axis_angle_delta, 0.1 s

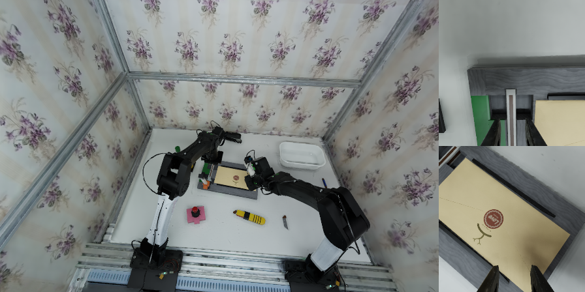R 360 -66 77, 50 28 -82, 50 -87 1, 30. L 462 123 58, 20 -3 -98, -13 -99 0, 26. Camera -127 58 889, 65 4 -76, 7 -100 1

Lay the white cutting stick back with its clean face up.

right position: 0.0 0.0 0.0; gripper: 3.0
left position: -0.2 0.3 -0.8; rotation: 0.27 0.83 0.49 1.9; gripper: 2.6
